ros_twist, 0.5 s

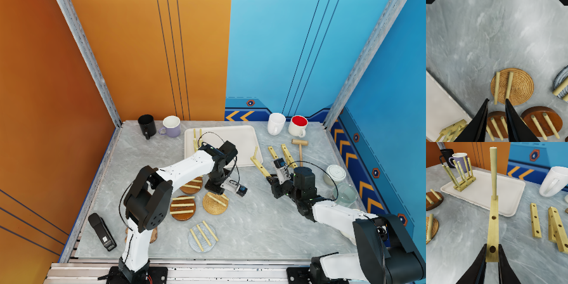R 346 -187 88, 74 42 -52, 50 -87 0, 18. L 299 16 74, 3 -18 -98, -87 48 -11, 28. Camera -129 51 874, 65 0 -76, 0 -100 0

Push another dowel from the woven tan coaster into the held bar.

right_twist: {linear: {x: 0.000, y: 0.000, z: 0.000}, angular: {x: 0.00, y: 0.00, z: 0.00}}
right_gripper: {position: 0.000}
left_twist: {linear: {x: -0.013, y: 0.013, z: -0.017}, angular: {x: 0.22, y: -0.02, z: -0.12}}
left_gripper: {position: 0.028}
